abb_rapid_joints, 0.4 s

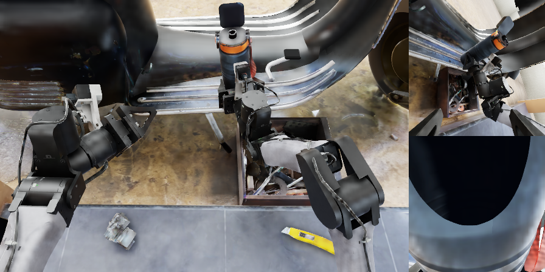R joints 26 129 78 46 15 -3, 580 -41 147, 98 18 -10, 18 -98 6, 76. L joints -1 63 51 -10 35 -46, 348 170 284, 75 -59 -31, -11 -57 81, 80. Camera -17 25 807, 53 2 -85, 2 -100 -2
T_ROB_R: MoveAbsJ [25.6,128.8,78.0,45.8,14.6,-2.6], vmax, fine, tool0;
T_ROB_R: g_MoveTo 75.9;
T_ROB_L: MoveAbsJ [-1.4,62.6,51.5,-9.7,35.2,-46.4], vmax, fine, tool0;
T_ROB_L: g_MoveTo 80.0;

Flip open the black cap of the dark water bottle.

T_ROB_R: MoveAbsJ [25.6,131.9,78.2,52.8,15.2,-2.9], vmax, fine, tool0;
T_ROB_R: g_MoveTo 34.1;
T_ROB_L: MoveAbsJ [-1.4,62.6,51.5,-10.1,35.2,-46.4], vmax, fine, tool0;
T_ROB_L: g_MoveTo 80.1;
